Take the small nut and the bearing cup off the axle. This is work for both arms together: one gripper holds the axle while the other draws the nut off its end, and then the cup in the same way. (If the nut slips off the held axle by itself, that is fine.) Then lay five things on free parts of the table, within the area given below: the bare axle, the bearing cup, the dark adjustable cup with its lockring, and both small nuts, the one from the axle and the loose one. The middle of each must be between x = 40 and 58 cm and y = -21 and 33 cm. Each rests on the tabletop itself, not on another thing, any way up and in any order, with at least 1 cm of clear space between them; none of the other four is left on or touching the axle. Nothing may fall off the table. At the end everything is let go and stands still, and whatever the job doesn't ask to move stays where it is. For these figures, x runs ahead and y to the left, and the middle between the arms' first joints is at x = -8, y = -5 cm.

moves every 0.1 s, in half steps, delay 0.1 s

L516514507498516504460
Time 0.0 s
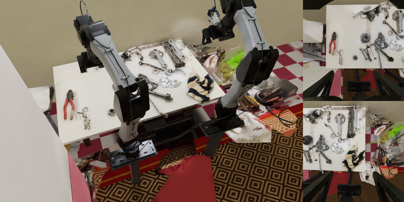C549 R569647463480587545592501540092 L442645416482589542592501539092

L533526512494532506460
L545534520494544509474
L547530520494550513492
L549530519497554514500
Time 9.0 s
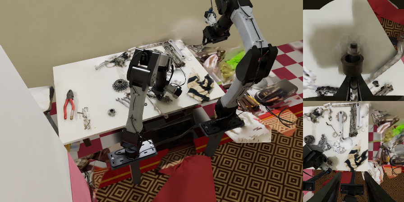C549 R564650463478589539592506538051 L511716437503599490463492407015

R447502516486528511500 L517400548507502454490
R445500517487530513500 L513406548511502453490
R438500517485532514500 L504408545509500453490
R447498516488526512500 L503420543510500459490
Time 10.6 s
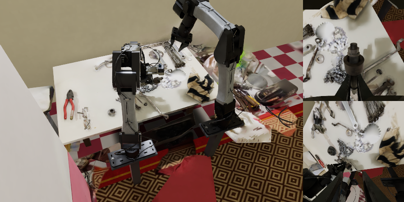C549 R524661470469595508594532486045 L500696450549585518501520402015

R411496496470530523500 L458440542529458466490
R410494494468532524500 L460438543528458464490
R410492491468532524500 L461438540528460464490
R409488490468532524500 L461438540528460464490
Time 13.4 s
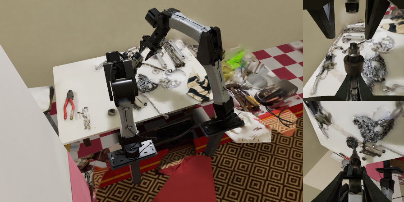C549 R484668466445583489569538438045 L478685466544546577571535439015

L497488507
L498494504
hold
hold
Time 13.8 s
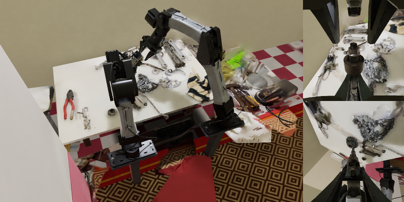C549 R484668465445583489569538438045 L477684467544545578571536439015

R496504500
R492508498
R492510498
R493514497
R492516498
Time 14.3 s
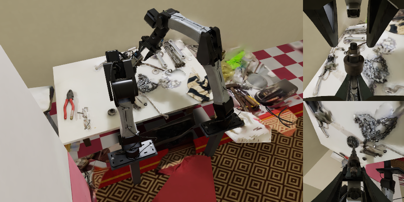C549 R482668465444582490569539439045 L477684467544545578571536439015

R495516499
R497514499
R500514500
R501512502
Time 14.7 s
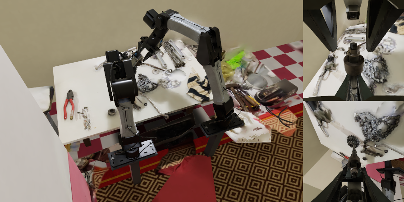C549 R481669465444582489569539439045 L477684467544545578571536439015

R501512502
R501510502
R501510502
R500506500
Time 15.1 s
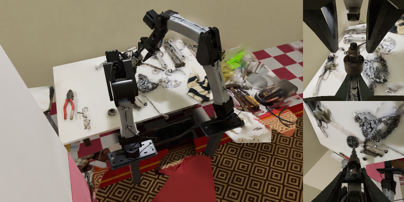C549 R481670465444582489569539439045 L477684467544545578571536439015

hold
hold
hold
R500502500499500498460
R500500500499500498460
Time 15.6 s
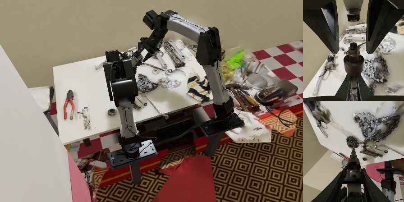C549 R481670465444582489569538439032 L477684467544545578571536439015

R500500500500500500481
R500498500500500500487
R500498500500500500487
R500498500500500500487
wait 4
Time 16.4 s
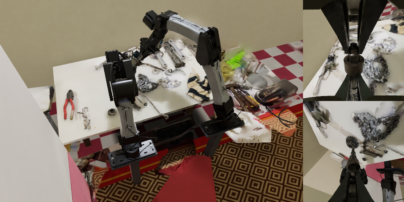C549 R481671465445582489569538438015 L477684467544545578571536439015

hold
hold
hold
hold
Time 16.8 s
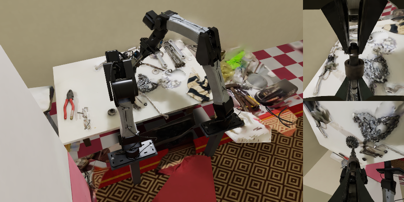C549 R481671465445583488569538438015 L477684467544545578571536439015

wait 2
R511480503
R522464505
R529460517507496500490
R530462526512492500490 L497502502
R523496545522484494490 L497504502
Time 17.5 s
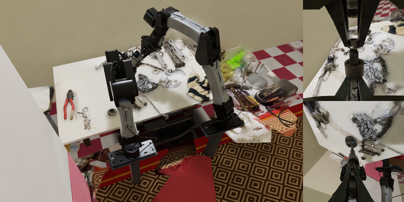C549 R484667464447584488570535438015 L478683467545544578570536439015

R513528560531478490490 L497504502
R509554572537474484490 L498504501
R512560574540472481490
R515556578542470481490
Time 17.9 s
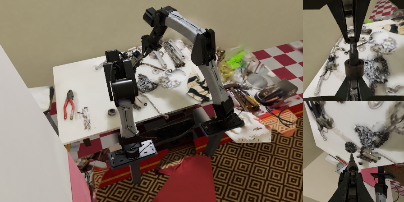C549 R485673471454588492578537450015 L477683467544544578571537440015

R516552579544470480490 L502504499
R515550582545470482490 L502504499
R513550583547470481490 L502504499
R516552584546470479490 L500504500
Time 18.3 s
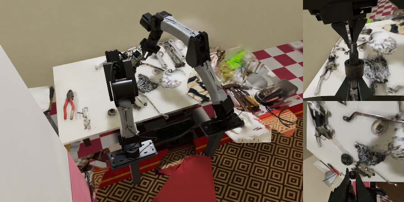C549 R485684480463593503588536469015 L477683467544544578571537440015

R518554583545470477490
R518558580542470477490
R521564576540472473490
R524578563528478473490
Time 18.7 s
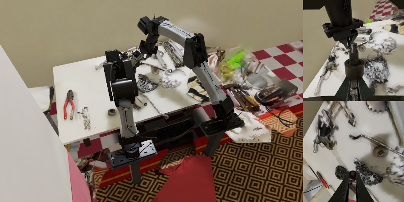C549 R485694493470593521594532493015 L477683467544544578571537440015

R525586548516484476490
R523574533507488481490
R519562524503494486490
R514550519501496490490
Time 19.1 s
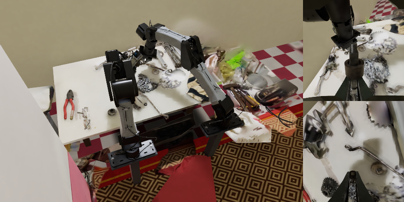C549 R486704497476594524597524501015 L477683467544544578571537440015

R512544516500498493490
R510538517
R507524519
R509516518
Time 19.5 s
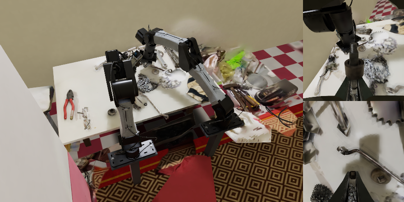C549 R486711498479595523598521502015 L477683467544544578571537440015

R511522514
R513530511
R515528510
R515530510
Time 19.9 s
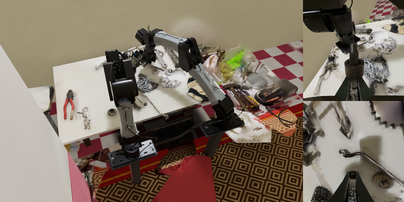C549 R485713499478594524597522502015 L477683467544545578571536440015

R515528510
R515526510
R517522508
R515518510
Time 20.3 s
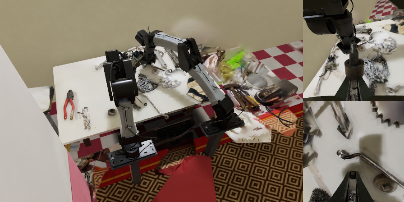C549 R485714499478595524598522502015 L477683467544545578571536440015

R515516510
R515516510
R514512508
R509506504
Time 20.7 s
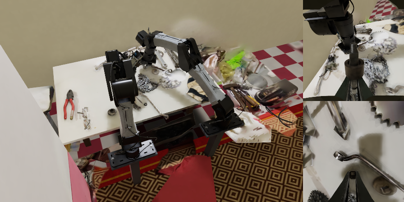C549 R486716500479595524598521502015 L477683467544545578571536440015

R504502502
hold
hold
hold
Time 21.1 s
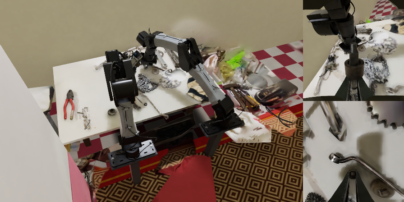C549 R487717500480595524598520502015 L477683467544544578571536440015

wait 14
R500496500500500500540
R500496500500500500540
R504470495500500500530
R510448489500500500505
